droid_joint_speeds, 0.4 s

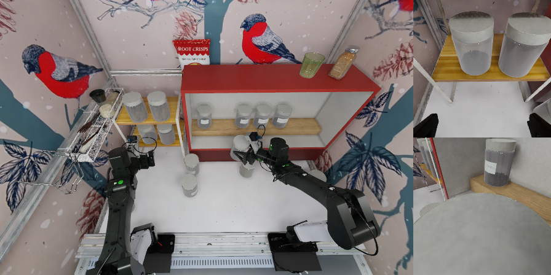R joints 17 79 43 20 -32 -10, 366 -99 231, 62 75 -25, 77 -63 1, 80. L joints 16 52 44 -19 14 7, 322 354 257, 90 0 -44, 0 -100 0, 92. Camera -123 66 883, 65 0 -76, -1 -100 0

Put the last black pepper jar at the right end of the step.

[-0.34, -0.09, 0.06, -0.14, -0.05, -0.03, 0.20, 0.00, 0.00, 0.00, 0.00, 0.00, 0.00, 0.00]
